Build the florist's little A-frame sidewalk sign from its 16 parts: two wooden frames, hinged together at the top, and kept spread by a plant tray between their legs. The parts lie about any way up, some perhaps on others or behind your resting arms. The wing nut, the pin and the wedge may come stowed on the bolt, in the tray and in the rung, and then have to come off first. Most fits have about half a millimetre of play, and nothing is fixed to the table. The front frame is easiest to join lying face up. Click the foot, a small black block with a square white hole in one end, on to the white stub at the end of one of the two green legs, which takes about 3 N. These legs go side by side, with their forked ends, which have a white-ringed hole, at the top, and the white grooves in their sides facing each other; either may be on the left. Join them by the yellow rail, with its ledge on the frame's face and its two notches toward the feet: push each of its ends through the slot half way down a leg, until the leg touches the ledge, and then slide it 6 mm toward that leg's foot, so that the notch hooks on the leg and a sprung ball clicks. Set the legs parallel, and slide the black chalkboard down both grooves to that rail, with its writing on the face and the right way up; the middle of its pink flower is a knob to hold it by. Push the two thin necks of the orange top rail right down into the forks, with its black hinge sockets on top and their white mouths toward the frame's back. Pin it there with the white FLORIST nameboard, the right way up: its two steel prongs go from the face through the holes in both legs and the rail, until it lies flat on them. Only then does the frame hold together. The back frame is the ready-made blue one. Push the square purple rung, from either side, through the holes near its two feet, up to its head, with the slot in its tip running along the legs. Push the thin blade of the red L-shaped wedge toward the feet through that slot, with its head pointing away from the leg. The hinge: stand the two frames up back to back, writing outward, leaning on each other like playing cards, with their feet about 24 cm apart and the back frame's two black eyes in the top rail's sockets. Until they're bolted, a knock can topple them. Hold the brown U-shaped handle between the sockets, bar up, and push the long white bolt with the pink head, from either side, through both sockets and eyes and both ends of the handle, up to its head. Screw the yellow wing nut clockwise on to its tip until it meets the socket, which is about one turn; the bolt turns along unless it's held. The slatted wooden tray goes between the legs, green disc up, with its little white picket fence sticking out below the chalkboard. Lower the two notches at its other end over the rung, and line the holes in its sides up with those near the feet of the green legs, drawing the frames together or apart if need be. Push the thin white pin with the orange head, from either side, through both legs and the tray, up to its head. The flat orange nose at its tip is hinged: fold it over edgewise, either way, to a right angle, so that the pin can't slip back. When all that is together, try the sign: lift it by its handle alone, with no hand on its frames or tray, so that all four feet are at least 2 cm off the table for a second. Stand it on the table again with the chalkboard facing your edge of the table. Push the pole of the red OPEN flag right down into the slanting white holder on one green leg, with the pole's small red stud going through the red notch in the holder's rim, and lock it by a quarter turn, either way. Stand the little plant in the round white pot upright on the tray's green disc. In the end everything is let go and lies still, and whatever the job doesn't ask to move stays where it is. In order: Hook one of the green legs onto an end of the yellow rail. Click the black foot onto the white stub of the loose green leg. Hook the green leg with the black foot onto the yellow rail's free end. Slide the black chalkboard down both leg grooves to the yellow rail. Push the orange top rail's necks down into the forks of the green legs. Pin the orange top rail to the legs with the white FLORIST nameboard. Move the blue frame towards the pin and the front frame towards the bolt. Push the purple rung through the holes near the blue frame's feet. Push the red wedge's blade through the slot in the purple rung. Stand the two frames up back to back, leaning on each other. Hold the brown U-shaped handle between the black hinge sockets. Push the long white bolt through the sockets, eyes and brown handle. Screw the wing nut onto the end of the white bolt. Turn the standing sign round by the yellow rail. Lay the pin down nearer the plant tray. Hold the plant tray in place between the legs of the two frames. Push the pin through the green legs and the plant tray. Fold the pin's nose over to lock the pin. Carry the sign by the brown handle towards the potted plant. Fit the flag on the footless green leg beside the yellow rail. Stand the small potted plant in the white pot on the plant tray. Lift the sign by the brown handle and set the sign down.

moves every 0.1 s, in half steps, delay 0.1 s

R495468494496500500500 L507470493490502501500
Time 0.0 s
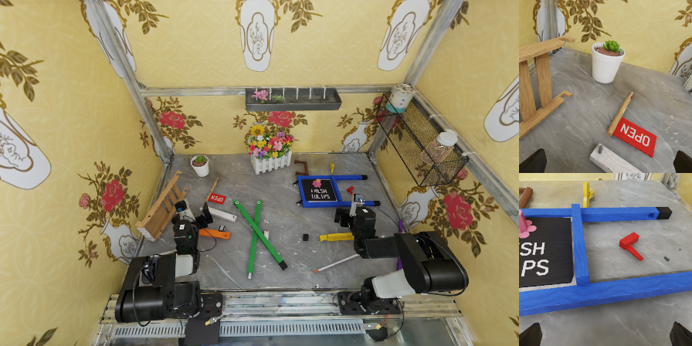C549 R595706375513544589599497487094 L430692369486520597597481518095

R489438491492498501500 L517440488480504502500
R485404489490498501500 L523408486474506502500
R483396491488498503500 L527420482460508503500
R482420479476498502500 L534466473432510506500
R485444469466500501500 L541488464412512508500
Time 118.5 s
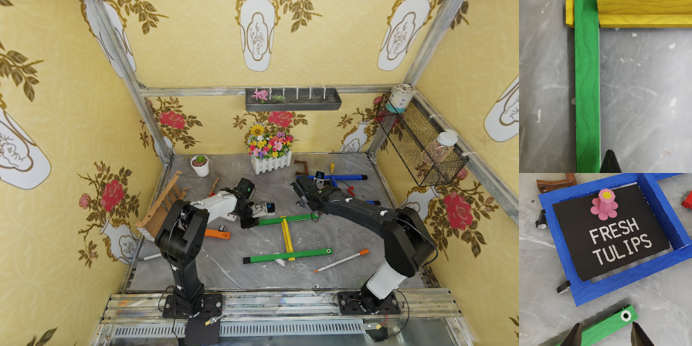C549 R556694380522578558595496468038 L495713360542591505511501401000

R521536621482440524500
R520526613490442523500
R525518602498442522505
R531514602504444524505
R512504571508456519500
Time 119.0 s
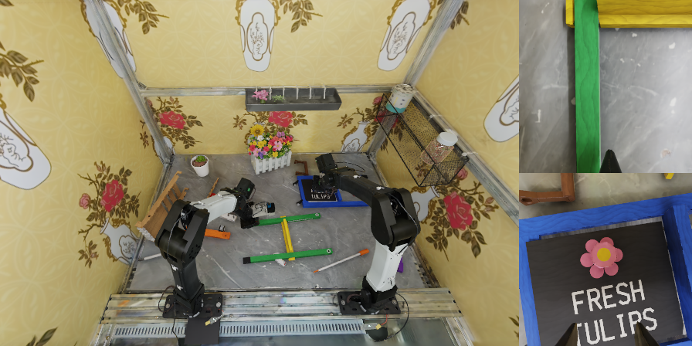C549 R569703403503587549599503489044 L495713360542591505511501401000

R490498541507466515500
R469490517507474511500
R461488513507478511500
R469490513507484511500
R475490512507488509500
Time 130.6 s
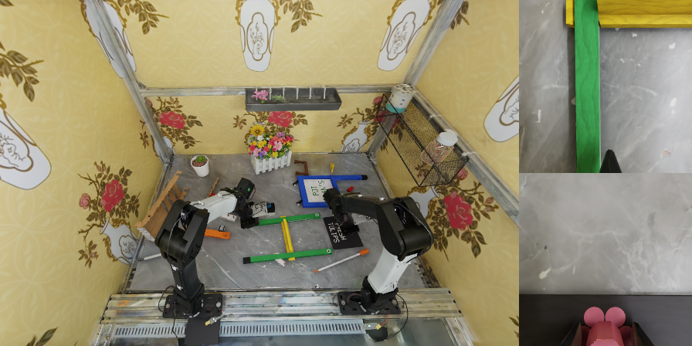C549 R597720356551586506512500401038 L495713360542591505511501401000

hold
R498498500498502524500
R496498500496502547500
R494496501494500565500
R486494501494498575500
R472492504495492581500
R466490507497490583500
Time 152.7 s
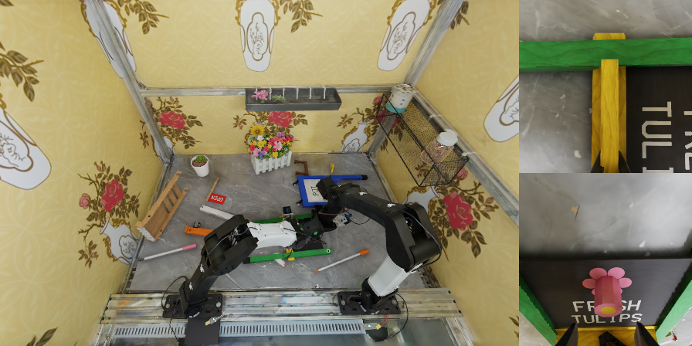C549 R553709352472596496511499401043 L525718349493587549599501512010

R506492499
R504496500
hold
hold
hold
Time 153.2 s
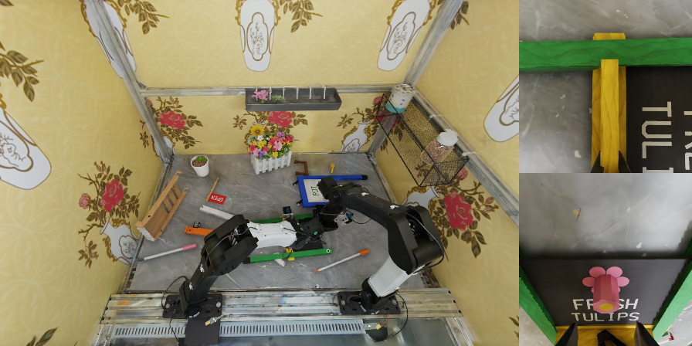C549 R554708352473596497511500401043 L525718349493587549599501512010

hold
R500486524501500494500
R502472548503500488500
R504476574502500480487
R511500581500500474487
R516522547492500477493
R519540536492502477483
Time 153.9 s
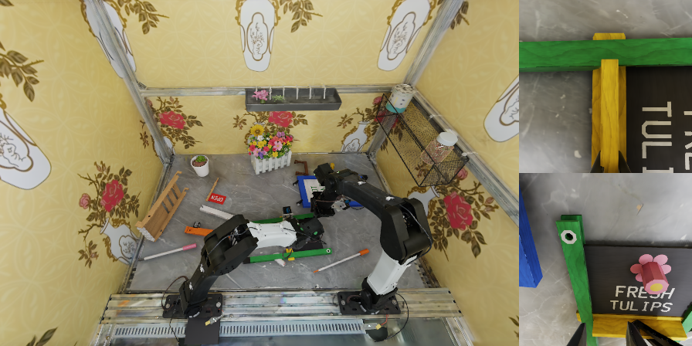C549 R553702365480598503511505401030 L525718349493587549599501512010

R519544532492502479483
R514546543494500478491
R511542539496500482500
R511538531497500484486
R510534523497500486486
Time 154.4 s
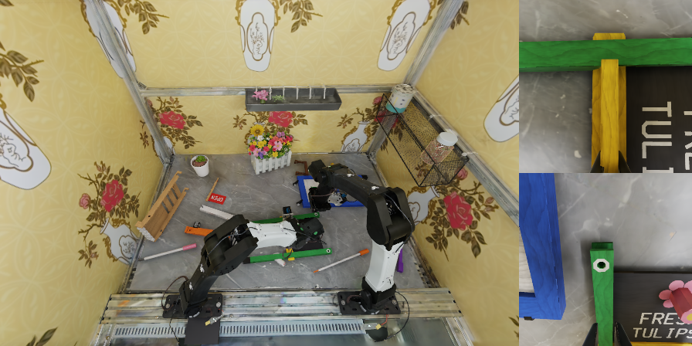C549 R555707373491600501511502401008 L525718349493587549599501512010

R510532523497500488500
R510534519495500490500
R507532515495500490500
R507532515495500490500
R505532514495500490500
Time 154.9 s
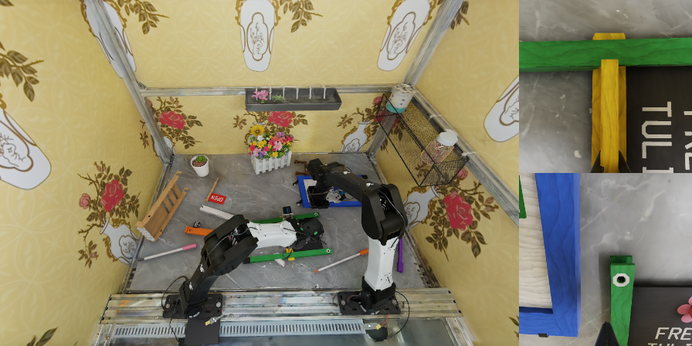C549 R556710377495600502511503401000 L525718349493587549599501512010

R505532512495500490500
R505528508495500492500
R504526502495500494500
R504522500495500494500
R502522500495500494500
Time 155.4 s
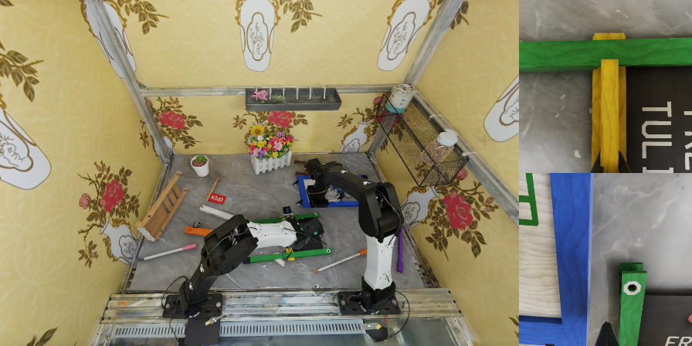C549 R557711379498600502511503401000 L525718349493587549599501512010

R502522500496500496500
R502522498496500496500
R502520498
R500514500
R500506500
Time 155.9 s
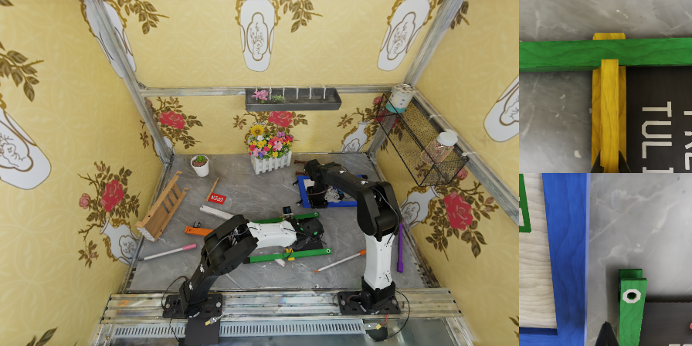C549 R557713379499600501511501401000 L525718349493587549599501512010

hold
hold
hold
R498516502
R498532502
R500546500
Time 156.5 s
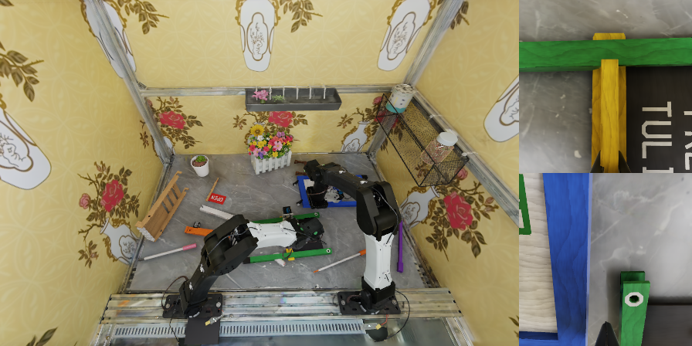C549 R557714379500600501511501401000 L525718349493587549599501512010

R503554494
R503542490
R503526488
R501512484
R502506482
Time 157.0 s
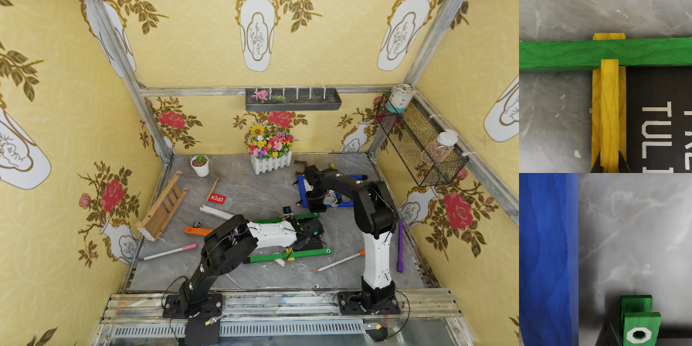C549 R558722378500600500512500401000 L525718349493587549599501512010

R503498484
R502494482
R502492482
R502490482
R503476484
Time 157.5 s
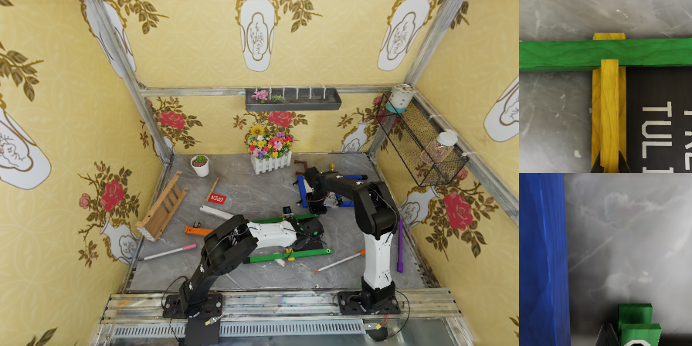C549 R558723378499600502512502401000 L525718349493587549599501512010

R503464486
R503450488
R503436490
R503442492
R501452494
R501464492
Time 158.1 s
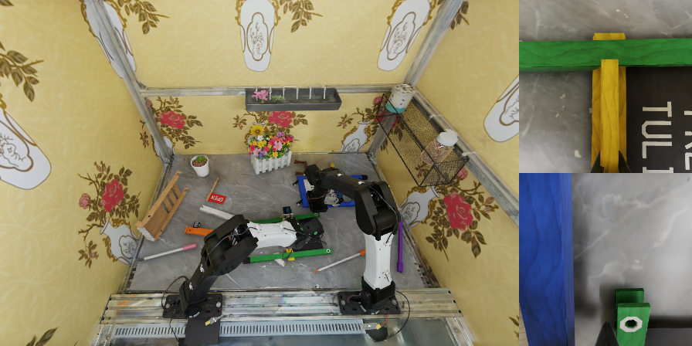C549 R558719378500600500512500401000 L525718349493587549599501512010

R501470494
R502470496
R500470498
R500474500
R498482502
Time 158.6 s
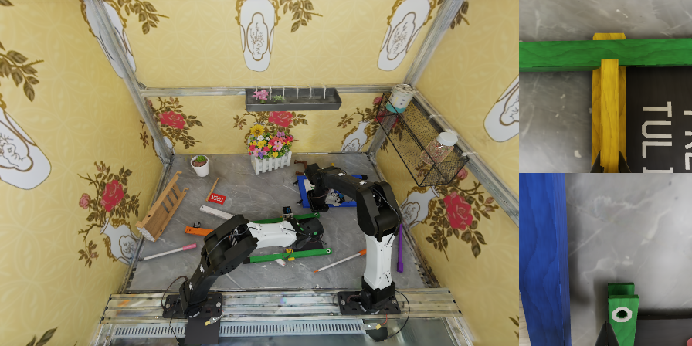C549 R558716377500600499512499401000 L525718349493587549599501512010

R498492500
hold
hold
hold
hold
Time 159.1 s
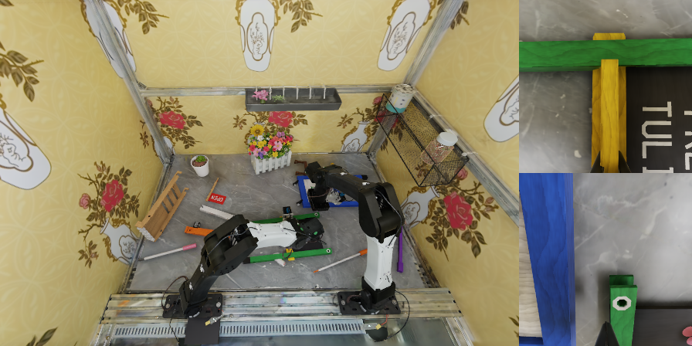C549 R558714377500600501511501401000 L525718349493587549599501512010

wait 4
R499502506
R497502510498498502500
R495502516
R495506512
R498516502
R499522494492498499500
R501524492492498499500
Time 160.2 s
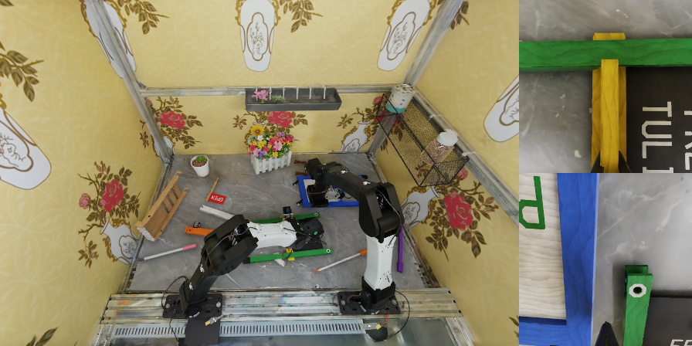C549 R557711380499600504511504401000 L525718349493587549599501512010

R501524494492498499500
R501524494492498499500
R502520496492498501500
R500512496
hold
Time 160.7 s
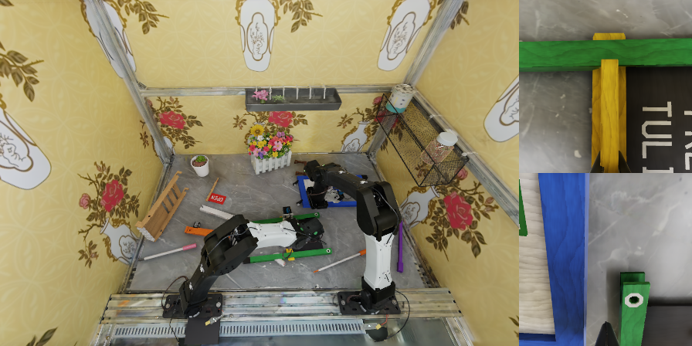C549 R557714379499600500511500401000 L525718349493587549599501512010

hold
hold
hold
R500514502
R502530504
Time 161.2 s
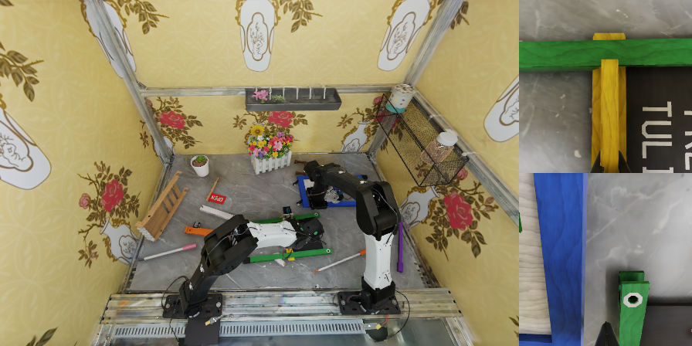C549 R557715379499600500513500401000 L525718349493587549599501512010

R502542502
R504552500
R503546492
R503532490
R503520488
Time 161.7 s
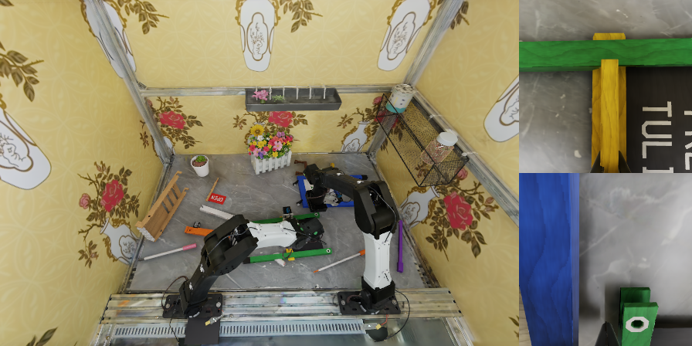C549 R557720378499600499513499401000 L525718349493587549599501512010

R501512488
R501504490
R503500486
R503494486
R503490486
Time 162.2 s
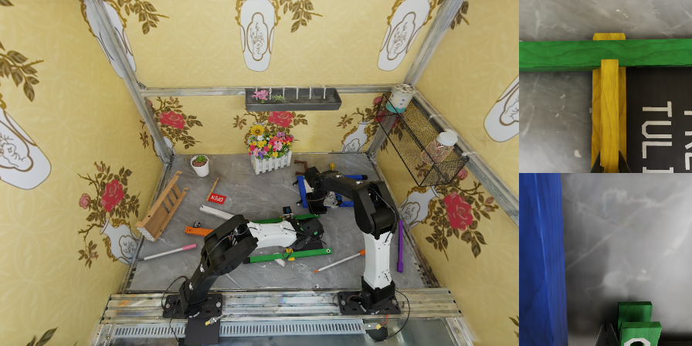C549 R558723377498600500513500401000 L525718349493587549599501512010

R503478488
R505466490
R505452492
R503438494
R502444496
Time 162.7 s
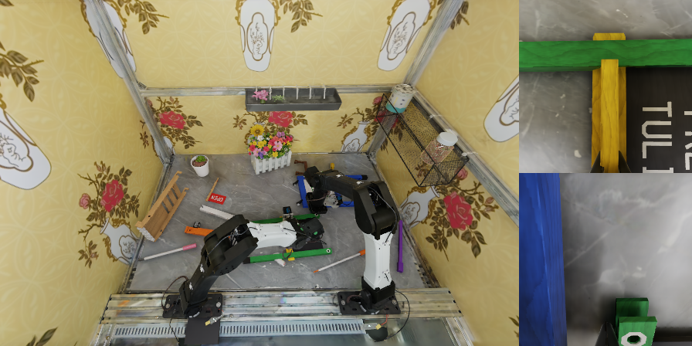C549 R558722377499600499513499401000 L525718349493587549599501512010

R502456496
R502470496
R502476496
R500476500
R500478500506502501500
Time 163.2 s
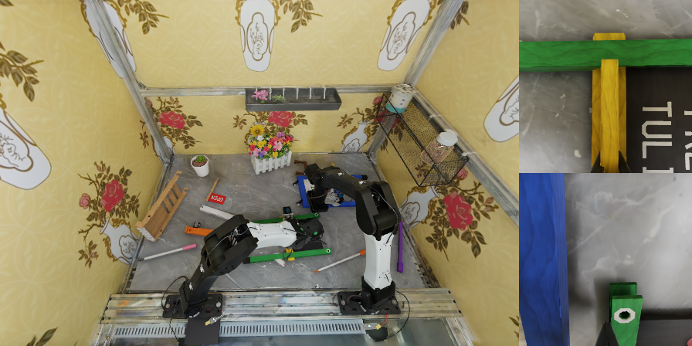C549 R558718376499600497513497401000 L525718349493587549599501512010

R498480502506502501500
R498486502
hold
R502504498
R502506498
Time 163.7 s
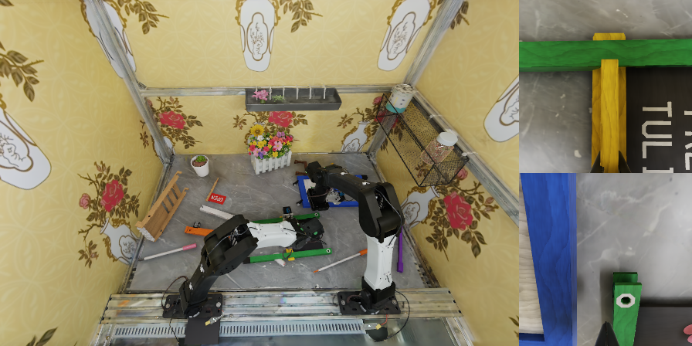C549 R558714377498600500512501401000 L525718349493587549599501512010

R502506498
R502506498
R502504498
R502504498
R502504498
R502504498
R502504498
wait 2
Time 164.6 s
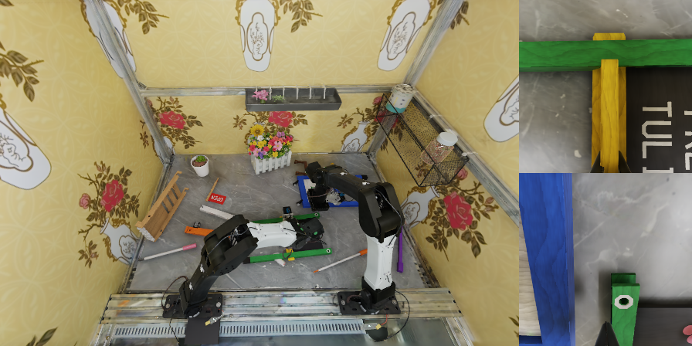C549 R558714377498600500512500401000 L525718349493587549599501512010

hold
hold
L500500500500500500522
L500500500500500500522
L500500500500500500518
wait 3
L501480490
L504460480
L506446473
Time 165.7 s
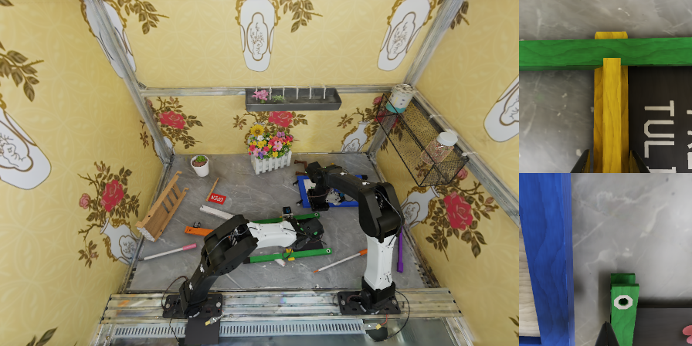C549 R558714377498600500512500401000 L525718348492587548599502512031

L512430471
L511436483503498494500
L507448493503498492500
L502464500503496494500
L502474502503496494500
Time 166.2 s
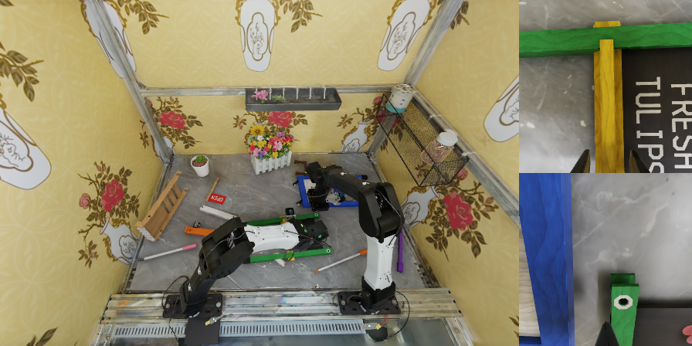C549 R558714377498600500512500401000 L526712344492588548599504510031

L504474504503496494500
L506474503505496494500
L506476505505498494500
L506480505503498494500
L505486506
